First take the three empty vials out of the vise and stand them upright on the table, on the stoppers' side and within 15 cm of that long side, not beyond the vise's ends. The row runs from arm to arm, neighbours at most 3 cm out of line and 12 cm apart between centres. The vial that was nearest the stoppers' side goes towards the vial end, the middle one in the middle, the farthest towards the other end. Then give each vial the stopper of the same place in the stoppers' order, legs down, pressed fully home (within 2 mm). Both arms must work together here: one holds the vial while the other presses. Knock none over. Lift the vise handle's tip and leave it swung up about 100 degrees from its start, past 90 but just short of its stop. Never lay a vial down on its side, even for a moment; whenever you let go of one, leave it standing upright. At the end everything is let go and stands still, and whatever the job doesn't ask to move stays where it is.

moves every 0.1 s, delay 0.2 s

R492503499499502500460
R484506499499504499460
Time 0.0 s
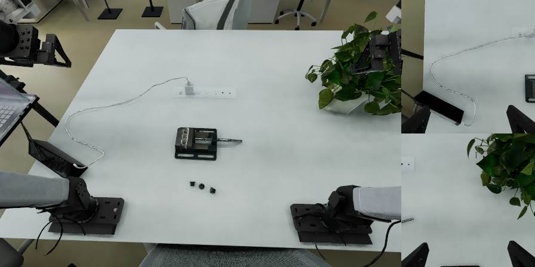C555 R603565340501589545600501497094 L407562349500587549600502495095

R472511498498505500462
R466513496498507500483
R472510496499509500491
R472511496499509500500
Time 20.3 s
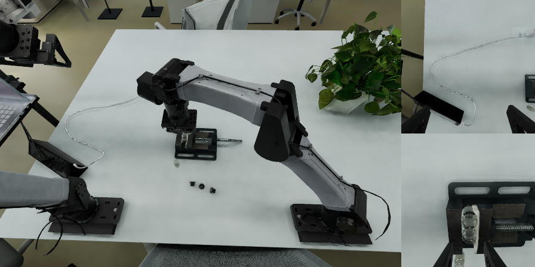C555 R484624337501599512600500495038 L407562349500587549600502495095

R496499504502500503500
R498499502
R500499501501500501500
R503501500
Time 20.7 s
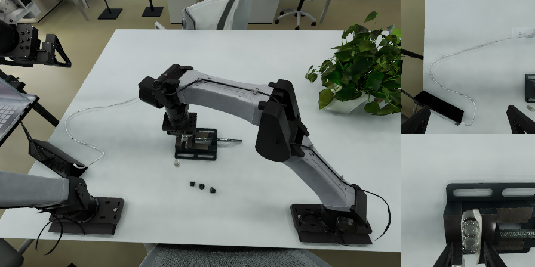C555 R484627337501599512600500495038 L407562349500587549600502495095

hold
R501499501
R500497501
R500497502
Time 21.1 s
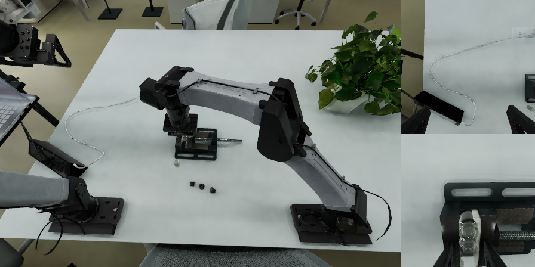C555 R485628336502599512600499495038 L407562349500587549600502495095

R500497502
R500497502
R500497501
R500497501
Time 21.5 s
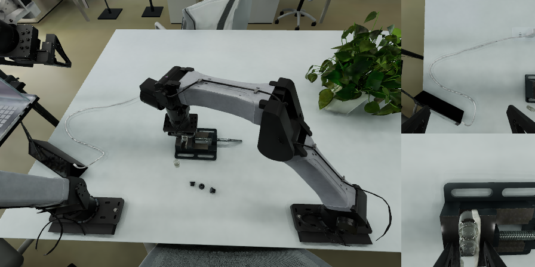C555 R485628336501599512600499495038 L407562349500587549600502495095

R500497501
R500498502
hold
hold
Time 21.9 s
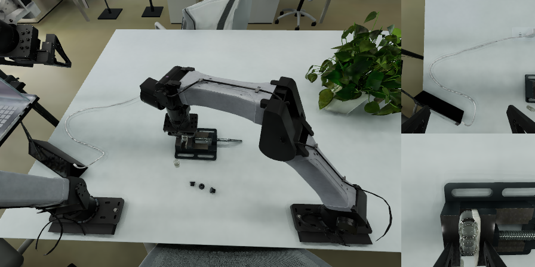C555 R484627337501599512600500495038 L407562349500587549600502495095

hold
hold
R501500500499500499472
R500500500499500499472
R500500499499500499485
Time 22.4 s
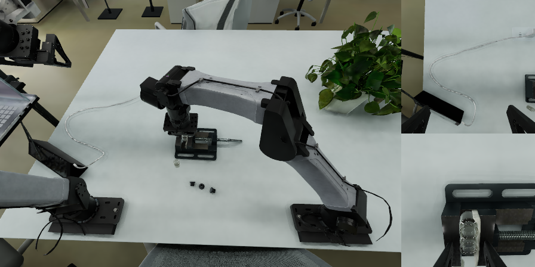C555 R485627337501599513600500494025 L407562349500587549600502495095

R500500499499500499493
R500501499499500499493
R500502499499500499492
R503502498498500498490
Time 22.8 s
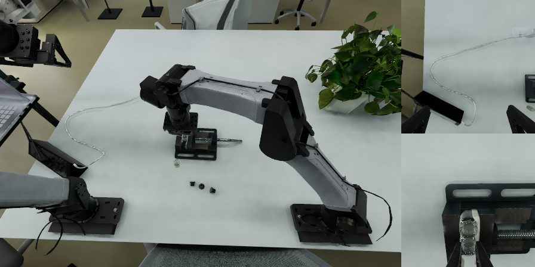C555 R484626337500599513600501494018 L407562349500587549600502495095

R505500496498500497490
R506495496497500496490
R507492495497500495490
R504486490499500498490
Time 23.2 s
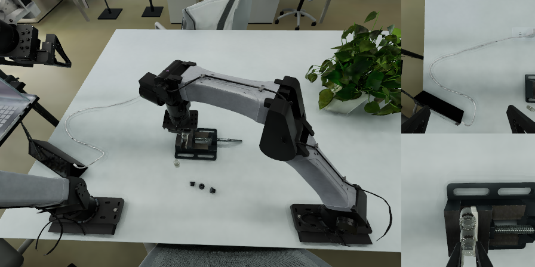C555 R485623337500599513600501494018 L407562349500587549600502495095

R503483483501501501490
R503486470502502504490
R500479461504502509490
R492477467506502512490
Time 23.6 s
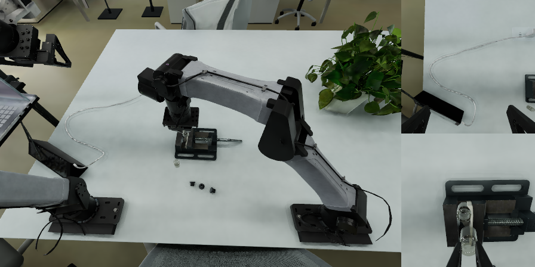C555 R487620335503599511600498494018 L407562349500587549600502495095

R490485470505502512490
R495501471503503508490
R503512469501503504490
R504523474501503502490
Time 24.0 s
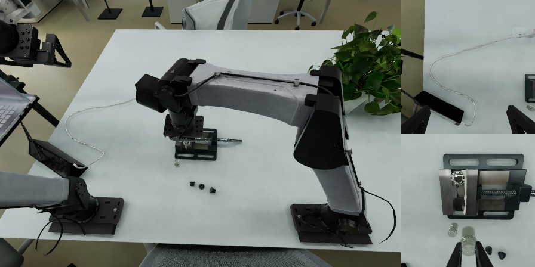C555 R489616322497599514600504495018 L407562349500587549600502495095

R499524480501501503490
R497521489502501504490
R496519494502501504490
R496516496502501504490
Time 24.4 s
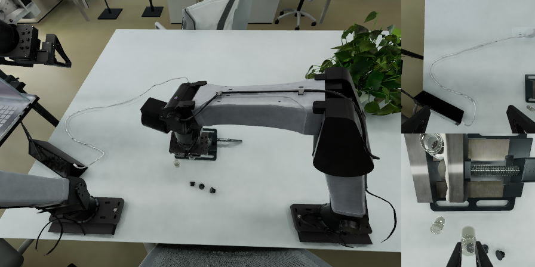C555 R492625314500599512600500495018 L407562349500587549600502495095

R495514496502501504490
R496512496502501503490
R496508496501501503490
R499507496501501501490
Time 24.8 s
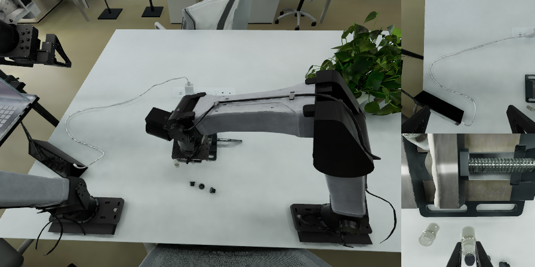C555 R492630314499599512600501495018 L407562349500587549600502495095

R501508495
R504510494500501499490
R506511493
R505511493500501498490
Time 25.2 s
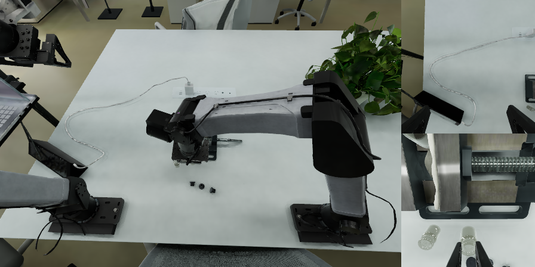C555 R492632314499599513600502495018 L407562349500587549600502495095

R505510493
R502506494
R502506495
R501505495
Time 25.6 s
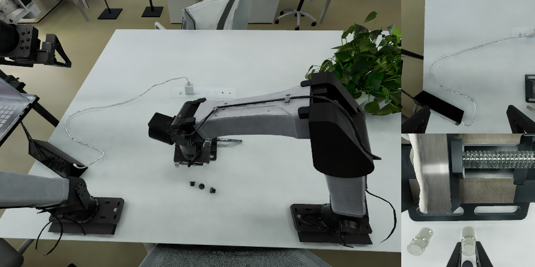C555 R494633313501599512600500495018 L407562349500587549600502495095

R501505495
R501505496
R501504496
R500501498
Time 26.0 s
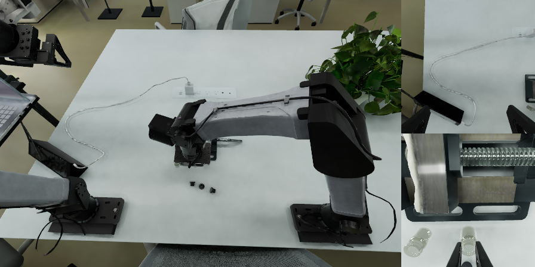C555 R494634313501599512600500494018 L407562349500587549600502495095

hold
hold
hold
hold
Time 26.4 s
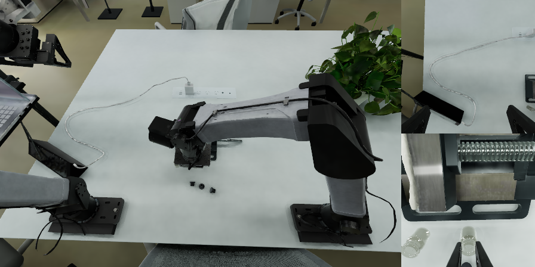C555 R494634313501599513600500494018 L407562349500587549600502495095

R500501499499499500521
R500501499499499500521
R500501499499499500515
hold
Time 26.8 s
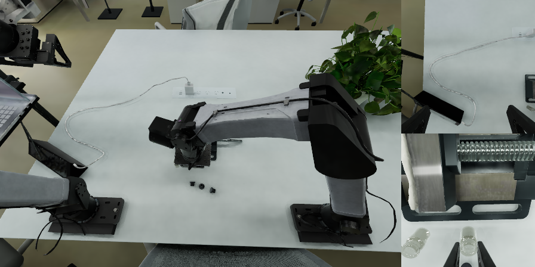C555 R494635312501599513600500494038 L407562349500587549600502495095

hold
hold
R501495499499500499500
R503490499
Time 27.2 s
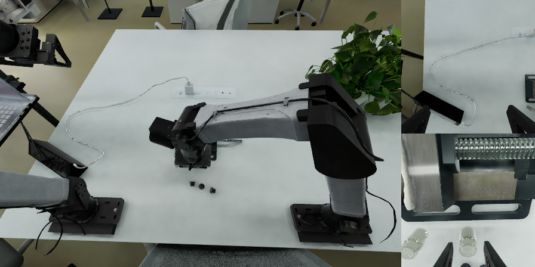C555 R494635312501599513600500494038 L407562349500587549600502495095

R505480499499500497500
R505471499499500497500
R501467514500499497500
R500469527501498496500
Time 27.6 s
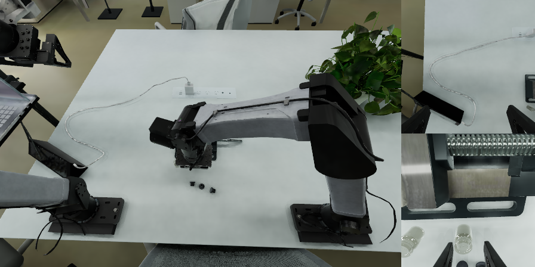C555 R495632312503599511600497494038 L407562349500587549600502495095

R498476538501498495500
R500489545501498493500
R505502539501498490500
R507505536500498489500
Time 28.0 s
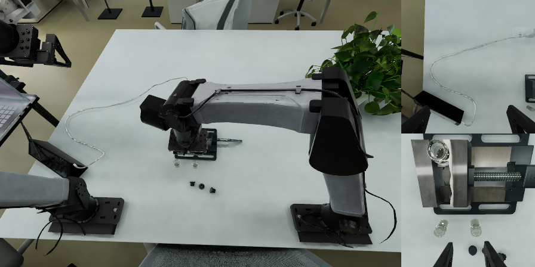C555 R490621321499599513600501494038 L407562349500587549600502495095

R505502534500498490500
R504499534500498492500
R509501524500499492500
R509503518501499494500
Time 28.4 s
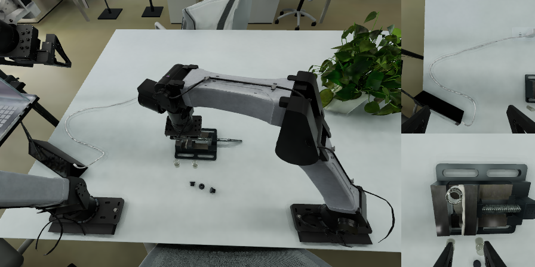C555 R487621332503599514600498495038 L407562349500587549600502495095

R505503513502499496500
R499502515503500499500
R497502516503500500500
R498504516503501499500
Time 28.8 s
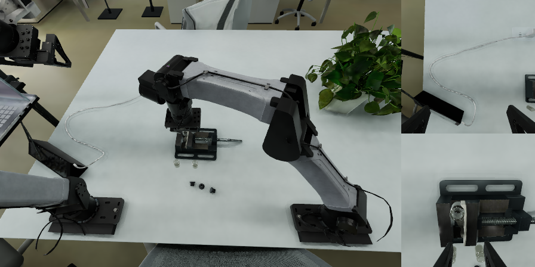C555 R487620336503599515600497496038 L407562349500587549600502495095

R500505515503501499500
R501506515503501499500
R501506514503501499500
R499505516503501500500
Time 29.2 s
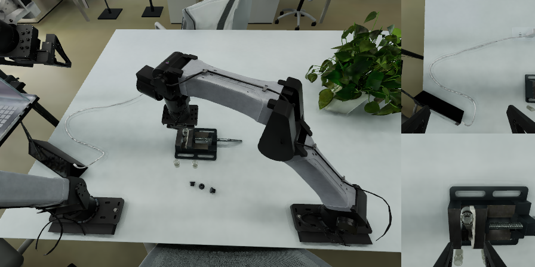C555 R485619338501599516600500495038 L407562349500587549600502495095

R499505515503501499500
R500506512
R503507509502500498500
R506507507501500497500
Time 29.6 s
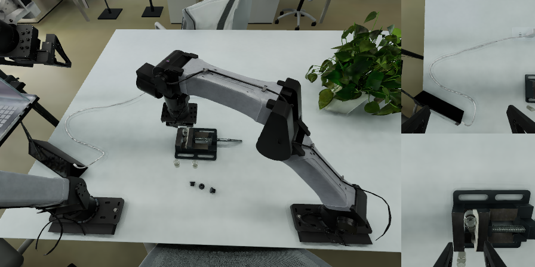C555 R483618340499598518600502495038 L407562349500587549600502495095

R506507507501500497500
R504504508
R504504507
R503504505
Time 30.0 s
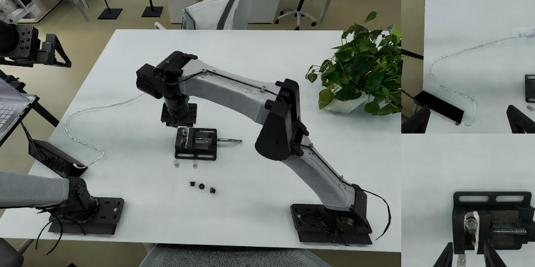C555 R484619341500598518600501495038 L407562349500587549600502495095

R501503503
R500503501
R499502500
hold
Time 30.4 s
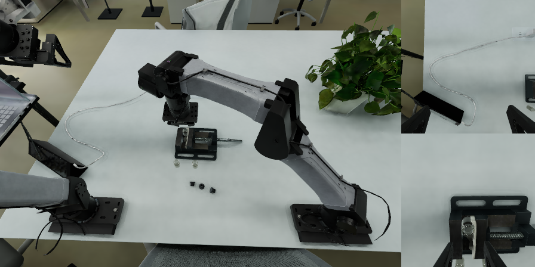C555 R485620342501598519600500495038 L407562349500587549600502495095

hold
hold
hold
hold
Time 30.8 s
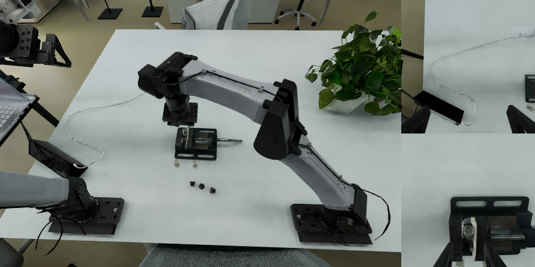C555 R485620342501598519600500495038 L407562349500587549600502495095

hold
R496504502501500502500
R493508504502500504500
R493509504502500503500
R495507503502500503500
R495501503502501504500
R498504501
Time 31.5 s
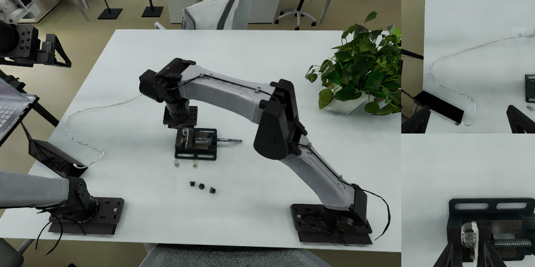C555 R484624343502598519600499495038 L407562349500587549600502495095

R498498500
R499495500501500502500
R501494499
R503497498500501501500
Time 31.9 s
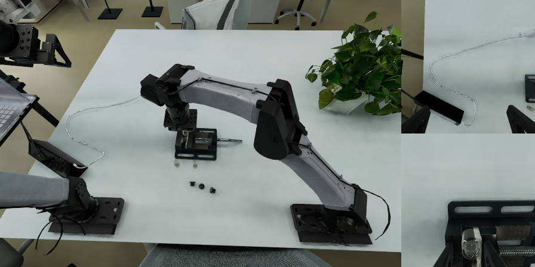C555 R484628343502598518600499495038 L407562349500587549600502495095

R504498497
R503498498
R503498498
R503498498
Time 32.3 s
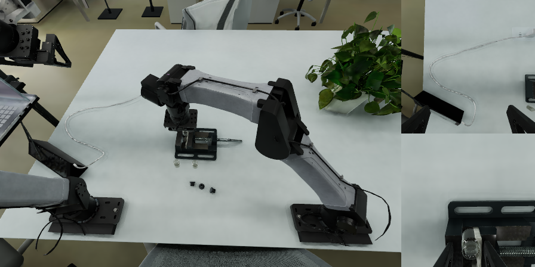C555 R484628343501598519600500495038 L407562349500587549600502495095

R503498498
R503498498
R502498498
R502498498
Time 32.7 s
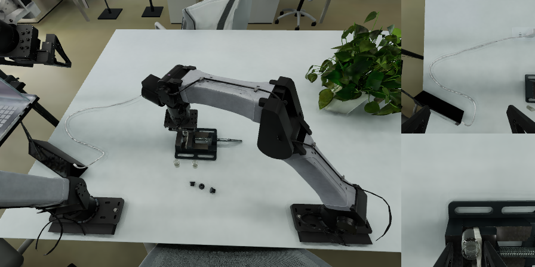C555 R484628343500598519600501495038 L407562349500587549600502495095

R502498498
R502498498
R502498498
R502498499
R501498499
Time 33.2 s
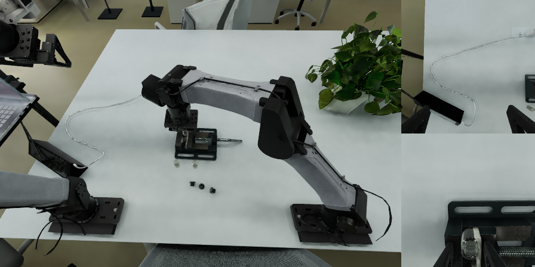C555 R485628343501598519600500494038 L407562349500587549600502495095

hold
hold
R499498500
R498498500
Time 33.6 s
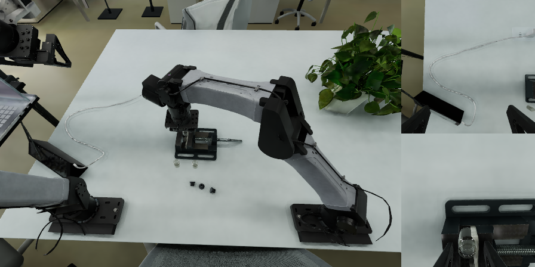C555 R485628342502598519600499494038 L407562349500587549600502495095

R498498501
R498498501
R498498501
R498499501
R498498501
R498498501
R498499501
R498499501
R498498501
R498499501501499500472
R498498501501499500472
R498499501501499500486
R500499501501500499492
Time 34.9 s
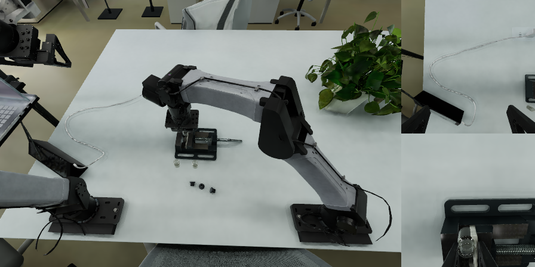C555 R485628342501598518600500494018 L407562349500587549600502495095

R500499501501500499492
R500499501501500499492
R502496499500500498490
R505493498499500497490
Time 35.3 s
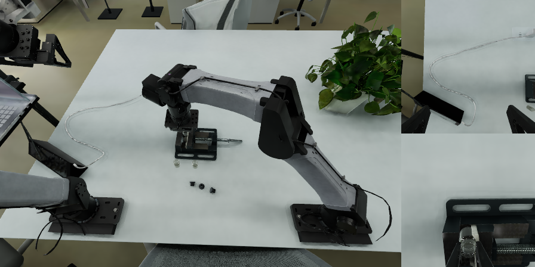C555 R485627342501598518600500494018 L407562349500587549600502495095

R507491497498500496490
R508492496498500495490
R506486492500500499490
R505484488502500503490
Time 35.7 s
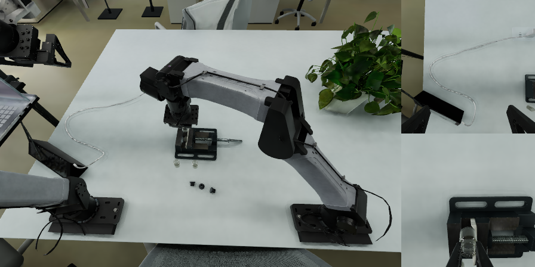C555 R485619342500598520600502494018 L407562349500587549600502495095

R512487476503501505490
R512481469506501510490
R503482476506501511490
R502490478505501509490
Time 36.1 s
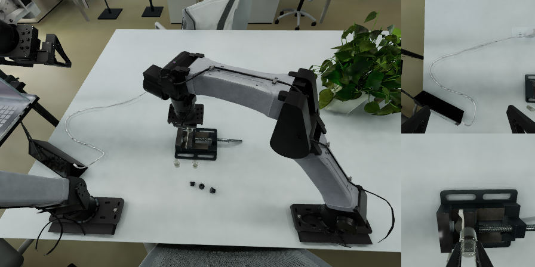C555 R491618337502598518600499494018 L407562349500587549600502495095

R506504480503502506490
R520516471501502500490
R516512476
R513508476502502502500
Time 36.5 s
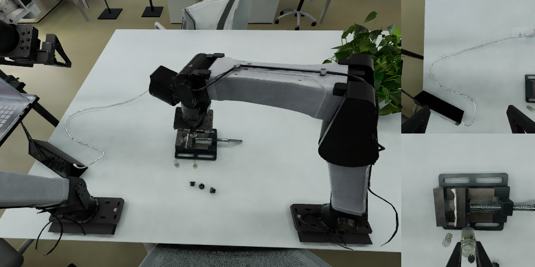C555 R497615327497598520600504494011 L407562349500587549600502495095

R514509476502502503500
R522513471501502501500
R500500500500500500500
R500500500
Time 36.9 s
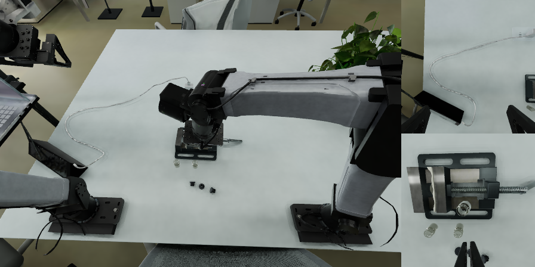C555 R504617318497598520600504494006 L407562349500587549600502495095

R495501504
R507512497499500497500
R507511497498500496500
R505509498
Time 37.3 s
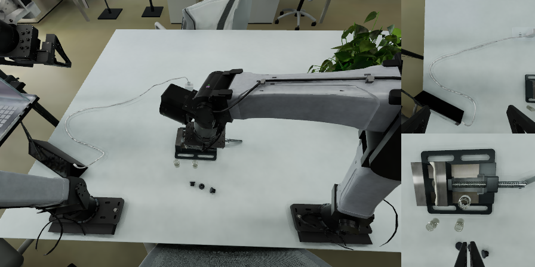C555 R502614318494597522600507494006 L407562349500587549600502495095

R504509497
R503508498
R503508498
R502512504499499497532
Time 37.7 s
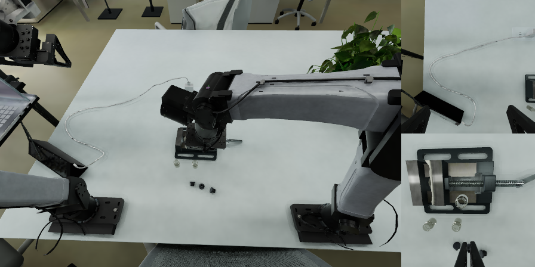C555 R502614318495598521600506494006 L407562349500587549600502495095

R500516509498499495532
R498519515497499495518
R496518519497499495500
R494511518498498497500
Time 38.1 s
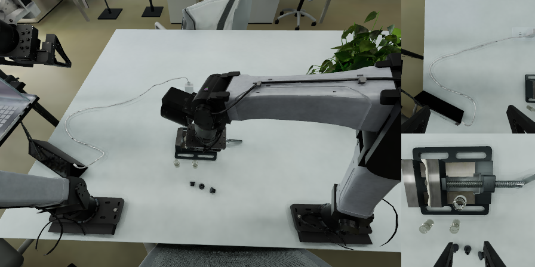C555 R503618319499598520600502494037 L407562349500587549600502495095

R493506514
R494503508
R496504506
R497506506499499499500
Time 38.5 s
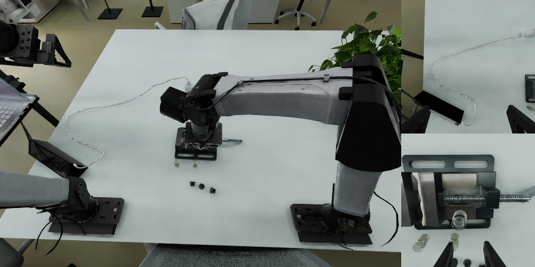C555 R502621324502598519600499495037 L407562349500587549600502495095

R496508507499500498500
R496509508
R497509508499501498500
R498505506
